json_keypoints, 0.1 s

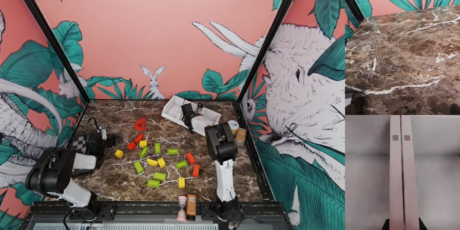R 509 -230 60, 59 -38 -71, -52 -85 2, 21. L 386 336 81, 88 21 -42, 14 -97 -20, 91. Camera -118 -61 887, 63 -1 -77, 0 -100 1
{"right": {"points": [438.4, -184.6, 145.9, 519.8, -212.3, 59.7, 498.5, -247.4, 60.7]}, "left": {"points": [279.7, 311.1, 131.3, 393.4, 282.5, 70.0, 378.3, 390.5, 92.7]}}

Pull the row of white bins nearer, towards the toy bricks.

{"right": {"points": [399.6, -163.9, 159.1, 477.0, -200.8, 74.6, 466.7, -217.9, 75.0]}}
